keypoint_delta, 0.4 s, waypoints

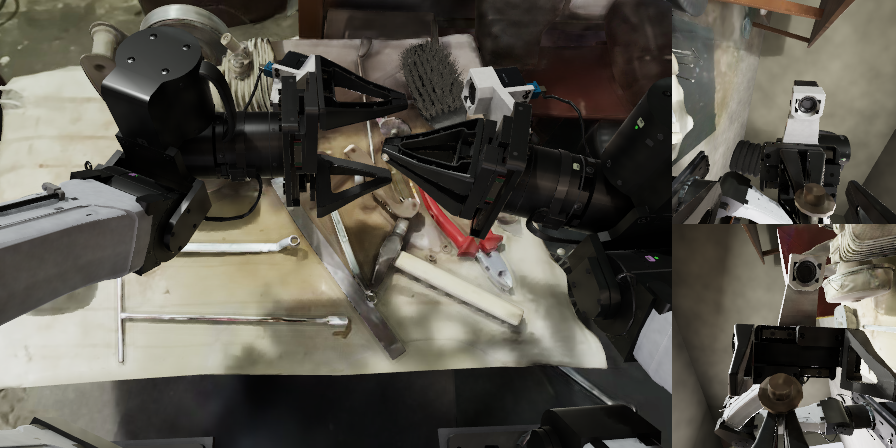R 56 322 223, -96 3 28, 0 99 -11, 6. L 49 345 248, 100 4 6, 3 -99 15, 91. Camera 569, 2 90 44, 100 -2 0

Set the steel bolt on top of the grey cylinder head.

R500500499500505501500494503 L502488502497490499501500506
